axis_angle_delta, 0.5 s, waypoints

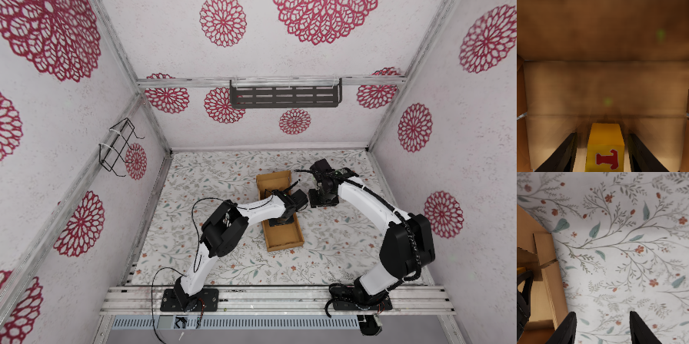R 321 -188 133, 24 1 -97, 7 -100 1, 49. L 307 -29 19, 29 6 -95, 15 -99 -2, 49. Camera -126 41 891, 63 1 -78, -1 -100 -2

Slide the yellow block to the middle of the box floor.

right position: 0.0 0.0 0.1; rotation: 0.30 -0.36 0.88 0.3; gripper: 5.0
left position: 0.2 0.0 0.0; rotation: 0.71 -0.66 -0.24 0.2; gripper: 3.5
